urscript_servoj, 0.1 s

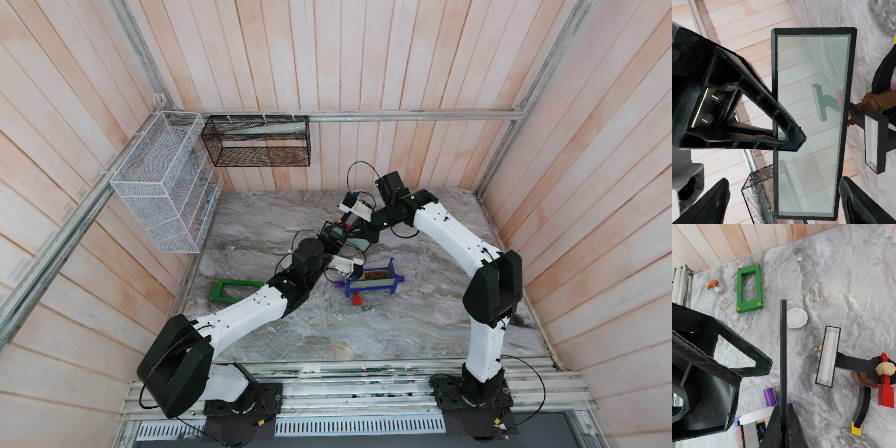R joints 28 113 107 -51 -40 -33, 378 12 222, 7 77 -64, 96 -23 -17, 4. L joints -40 79 47 19 -13 104, 363 48 238, 87 -44 -22, -6 35 -93, 79. Camera -117 59 880, 63 -1 -78, -2 -100 0
servoj([0.4803, 1.9667, 1.8643, -0.8950, -0.6997, -0.5716]) # right
rq_move(244) # right
servoj([-0.6997, 1.3787, 0.8202, 0.3394, -0.2283, 1.8146]) # left
rq_move(37) # left

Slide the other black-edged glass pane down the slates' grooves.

servoj([0.4795, 1.9659, 1.8705, -0.8987, -0.7135, -0.5784]) # right
rq_move(255) # right
servoj([-0.7251, 1.2661, 0.7468, 0.2466, -0.2575, 1.8001]) # left
rq_move(34) # left
